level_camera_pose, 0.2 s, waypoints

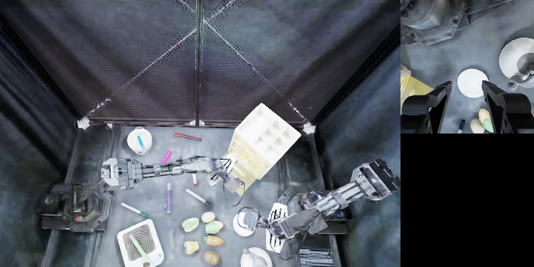R 289 941 84, 10 99 11, -28 14 -95, 41. L 156 1047 325, 50 85 13, 64 -47 60, 13. Camera 1134, 2 90 44, 100 -3 0
R572735271510599511472514405041 L539762331550585513564453560013

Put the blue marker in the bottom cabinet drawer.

R572735271510599511472514405042 L547767336551585512564453561000
